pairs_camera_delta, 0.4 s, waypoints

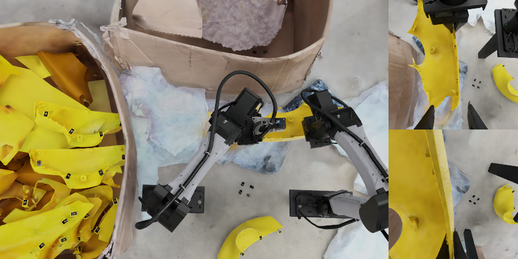R 384 20 1103, 1 18 98, 19 97 -18, 3. L 205 4 1011, 62 14 77, 1 98 -18, 37. Camera 1504, 0 -17 -99

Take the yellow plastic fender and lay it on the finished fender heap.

R: position x=-13 y=-13 z=-2 rotation rx=+0.2 ry=-0.1 rz=+0.5 grip=-2 | L: position x=+0 y=+0 z=+0 rotation rx=+0.0 ry=+0.1 rz=+0.0 grip=+1
